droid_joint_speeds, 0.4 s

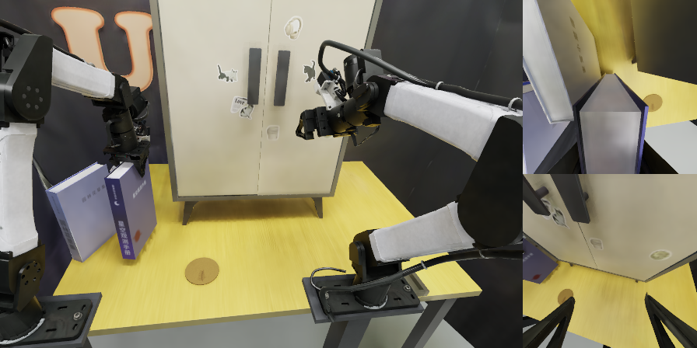R joints 5 54 52 -35 -8 -5, 302 -259 426, 78 21 -59, 26 -97 -1, 91. L joints -14 113 87 -56 0 -2, 395 214 255, 15 -4 -99, -20 -98 1, 38. Camera -321 -18 683, 84 -15 -52, -14 -99 7

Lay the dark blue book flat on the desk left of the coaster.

[0.00, 0.00, 0.00, 0.00, 0.00, 0.00, 0.00, -0.63, -0.37, -0.46, -0.17, -0.69, -0.47, 1.00]
